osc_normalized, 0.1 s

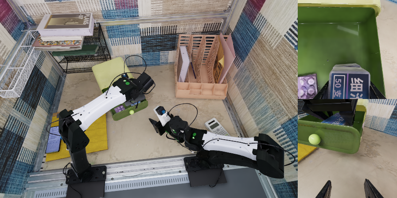R 215 -70 173, 75 58 -32, 61 -79 1, 50. L 324 33 212, 52 9 -85, 31 -95 9, 53. Camera -150 -21 901, 55 -3 -84, -10 -100 -2

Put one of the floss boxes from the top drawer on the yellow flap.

[0.000, 0.000, 0.000, 0.000, 0.000, 0.000, -0.11, 0.002, 0.001, -0.002, 0.013, 0.013, 0.000, 0.75]
